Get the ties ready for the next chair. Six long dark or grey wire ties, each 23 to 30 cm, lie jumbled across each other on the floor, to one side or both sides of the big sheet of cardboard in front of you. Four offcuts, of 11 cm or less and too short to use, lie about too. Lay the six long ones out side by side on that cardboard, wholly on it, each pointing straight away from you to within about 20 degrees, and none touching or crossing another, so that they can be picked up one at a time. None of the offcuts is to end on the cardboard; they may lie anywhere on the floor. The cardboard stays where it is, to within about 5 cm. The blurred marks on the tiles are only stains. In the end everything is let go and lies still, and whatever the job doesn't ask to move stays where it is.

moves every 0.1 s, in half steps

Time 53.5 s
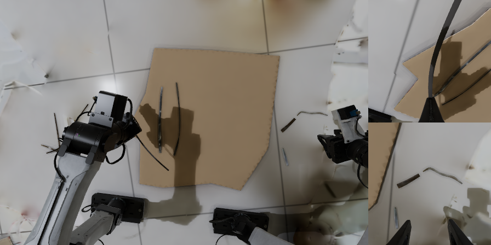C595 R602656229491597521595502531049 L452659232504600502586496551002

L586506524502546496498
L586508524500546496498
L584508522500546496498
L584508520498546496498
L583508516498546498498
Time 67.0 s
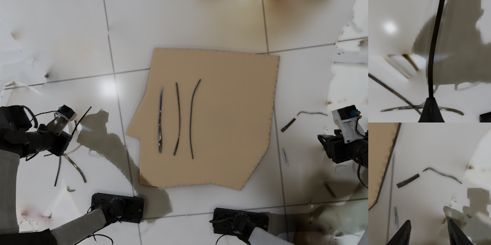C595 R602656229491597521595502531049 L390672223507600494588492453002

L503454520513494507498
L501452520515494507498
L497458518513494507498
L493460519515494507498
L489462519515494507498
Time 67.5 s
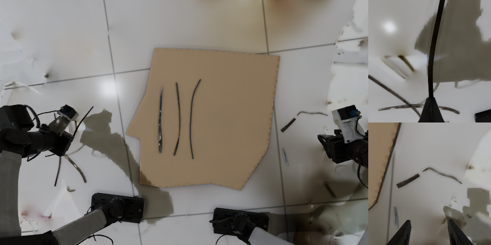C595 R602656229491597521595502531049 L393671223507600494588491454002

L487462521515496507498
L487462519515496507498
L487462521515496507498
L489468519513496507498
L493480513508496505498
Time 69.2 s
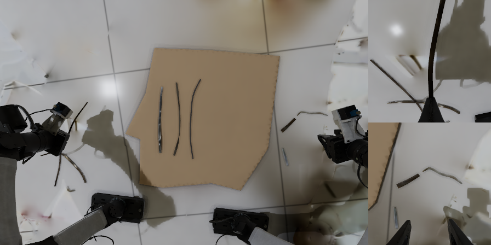C595 R602656229491597521595502531049 L393666226503600501590498456002

L581504504500486498498
L590502500500482498498
L586500500500476498498
L586502500500474498498
L586504500500474496498
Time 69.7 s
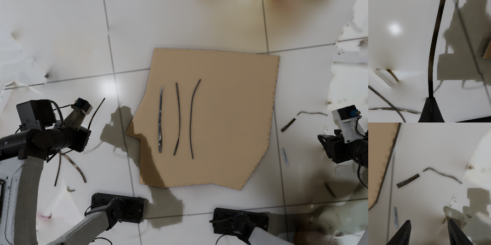C595 R602656229491597521595502531049 L410666228503600501593498462002

L588504498500472496498
L586504498500472496498
L586504498502472496498
L586504498500472496498
L584504498500472496498
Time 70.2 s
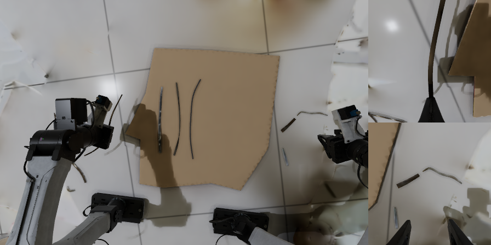C595 R602656229491597521595502531049 L428666229504600502596497473002

L584502498500472496498
L584504500500472496498
L582504504500472498498
L585504508500472498498
L583506512498472498498
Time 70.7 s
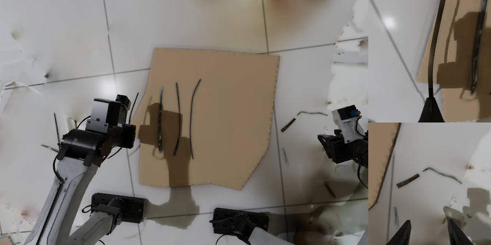C595 R602656229491597521595502531049 L446666229504600503599496484002

L583510510498472498498
L583512508496472498498
L583510506496472498498
L583510508496472498498
L581510508496472498498
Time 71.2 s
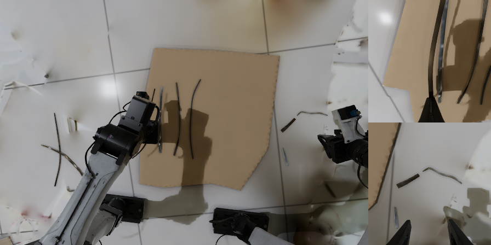C595 R602656229491597521595502531049 L464666232506600504600494497002

L581512506496474498498
L581512504496474500498
L580512502496474500498
L580512502494474500498
L578514503494474502498
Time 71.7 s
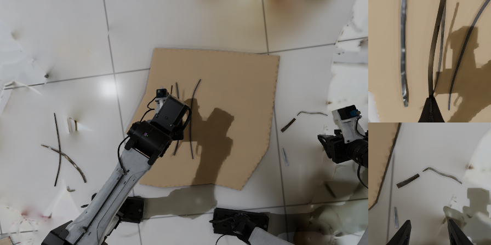C595 R602656229491597521595502531049 L482666234508600506599491509002

L576516501492474503498
L576516499492476503498
L574516497492476505498
L574516499492476505498
L574518499492476505498
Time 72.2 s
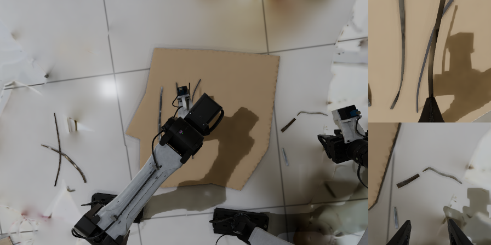C595 R602656229491597521595502531049 L501666236510599506597489521002

L570524497492480507498
L568528495492484507498
L539528491493488509498
L528542492493492509498
L518550493493494511498
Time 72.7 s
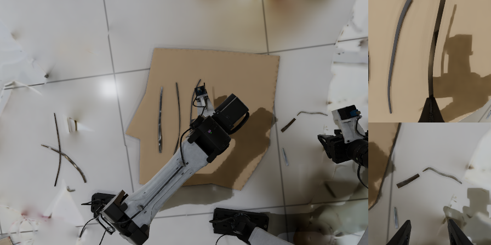C595 R602656229491597521595502531049 L514668236510599506595488528002

L522554496495496508498
L516546495495498508498
L508544493497500508498
L502540498498500506498
L498544500
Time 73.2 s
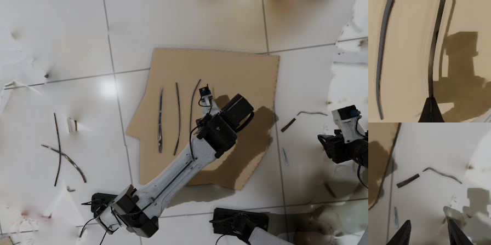C595 R602656229491597521595502531049 L517673236509599505595490529002

L496548500496500506498
L494554496497500508498
L494556494495500508498
L491556493495500508498
L493552492495500508498
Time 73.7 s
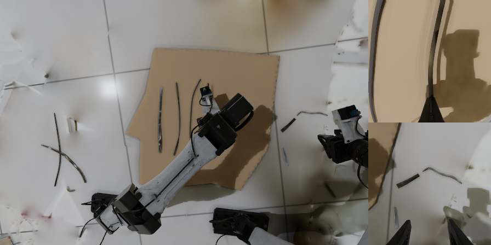C595 R602656229491597521595502531049 L518676236509599505595489529002

L491546493495500508498
L491542493497500508498
L489538491497500508498
L489536491495500508498
L489532491495500508498
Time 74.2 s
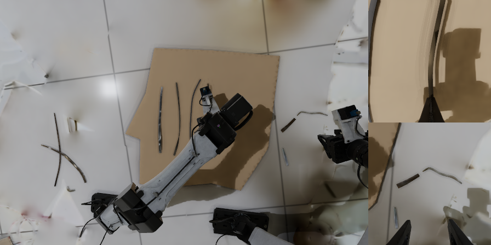C595 R602656229491597521595502531049 L518678237509599505595490529002

L491530491497500508498
L491526493496500506498
L494520494498500506498
L494510498
L496504500
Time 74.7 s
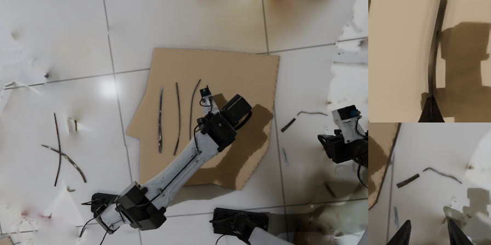C595 R602656229491597521595502531049 L517681236507600504595492529002

hold
hold
hold
hold
hold
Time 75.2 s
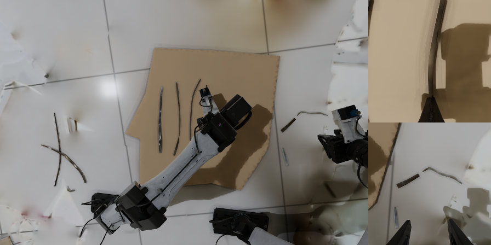C595 R602656229491597521595502531049 L517682236506600504595493529002

L500496500500500500521
L500494500500500500521
L496468498500500500515
L492440497
L472426494500498498500
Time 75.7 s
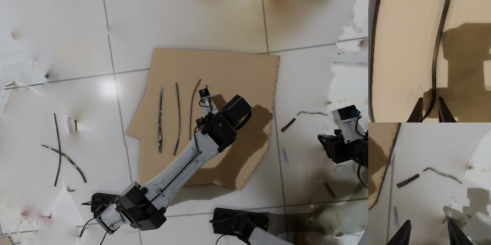C595 R602656229491597521595502531049 L516680235504600502595495529022

L453414491502494496500
L431424487502490496500
L419432486504488496500
L415448490504486494500
L421462491506488494500
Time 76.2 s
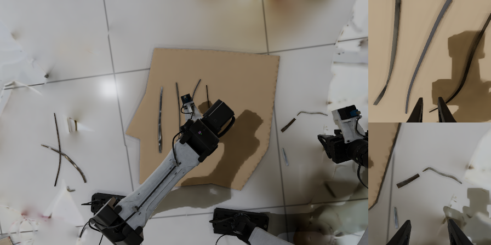C595 R602656229491597521595502531049 L501673229502600500594499535022

L425466493505488492500
L429466495507488491500
L430466497509488491500
L427466495509490491500
L427468493507490491505
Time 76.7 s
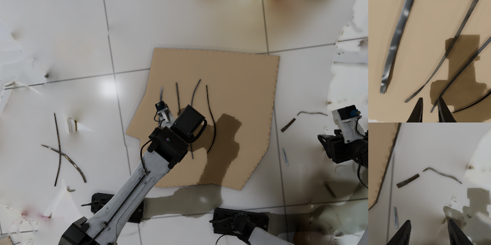C595 R602656229491597521595502531049 L484672225501600499590499544023

L425468493508492493500
L425470493508492493500
L425472491508492493500
L423474489508494493500
L423476489508494493500
